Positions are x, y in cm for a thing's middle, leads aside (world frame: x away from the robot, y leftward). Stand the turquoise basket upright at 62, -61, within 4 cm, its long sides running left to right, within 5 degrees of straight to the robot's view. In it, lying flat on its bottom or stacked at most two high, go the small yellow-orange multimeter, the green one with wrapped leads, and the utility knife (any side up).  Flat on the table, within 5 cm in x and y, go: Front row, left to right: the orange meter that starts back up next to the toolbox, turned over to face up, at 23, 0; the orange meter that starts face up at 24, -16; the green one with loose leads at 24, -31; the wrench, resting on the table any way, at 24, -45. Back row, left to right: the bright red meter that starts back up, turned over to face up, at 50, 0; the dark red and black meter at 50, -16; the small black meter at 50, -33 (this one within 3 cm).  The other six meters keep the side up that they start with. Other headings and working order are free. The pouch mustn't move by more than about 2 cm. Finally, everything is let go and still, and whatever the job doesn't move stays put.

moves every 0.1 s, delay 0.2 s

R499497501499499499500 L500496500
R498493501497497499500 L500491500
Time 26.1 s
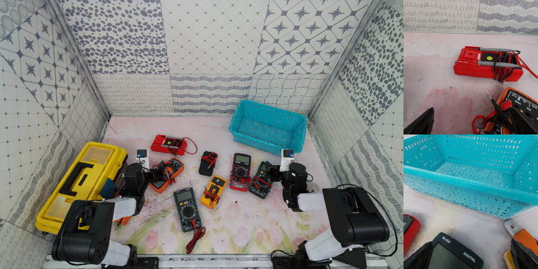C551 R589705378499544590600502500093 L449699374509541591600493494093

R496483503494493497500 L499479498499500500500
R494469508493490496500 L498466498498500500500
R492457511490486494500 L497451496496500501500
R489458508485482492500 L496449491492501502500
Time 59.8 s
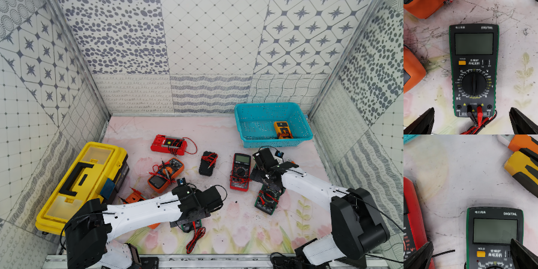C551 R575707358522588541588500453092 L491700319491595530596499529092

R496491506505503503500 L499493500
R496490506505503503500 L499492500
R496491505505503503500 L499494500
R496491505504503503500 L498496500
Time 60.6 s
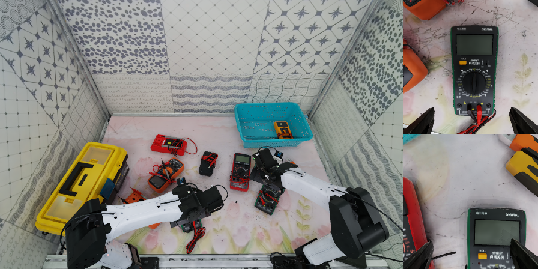C551 R575708359522588542588501453092 L491699319490595531595500530092

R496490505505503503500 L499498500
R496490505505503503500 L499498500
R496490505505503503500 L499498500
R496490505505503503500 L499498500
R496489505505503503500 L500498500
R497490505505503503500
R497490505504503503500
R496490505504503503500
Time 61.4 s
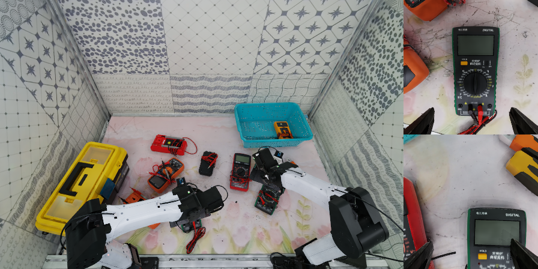C551 R575708358522588541588501453092 L490699319490594532595500530092

R496489505505503503500
R495486503505503503500 L500502502
R494483501504503503500 L500505503
R494478494504503503500 L501513508
R493473488504503502500 L501521512
R492468477505503502500 L499530514
R492466467504503501500 L497534515500500501500
R496476460503503500500 L497534514
R501487457501504498500 L499533514
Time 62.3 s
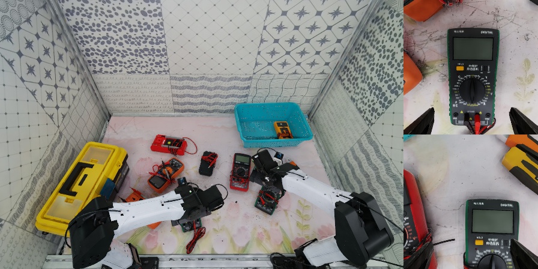C551 R573703353521588542589501454092 L490705322489594531595501531092

R506498464500505498500 L498531513
R507502473501505498500 L499529512
R506502487503505500500 L499523510
R504502496504504501500 L500518508
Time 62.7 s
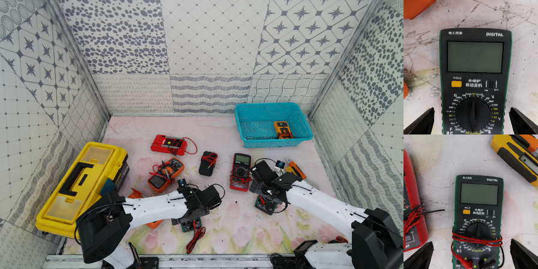C551 R574704341525588540589495454092 L489714325488594531595501532092

R501498503505504503500 L499512505500502499460
R499495508506503504500 L498509503500502499460
R497493508506503504500 L497507501500501500460
R497492507506503503500 L497507501499501500460
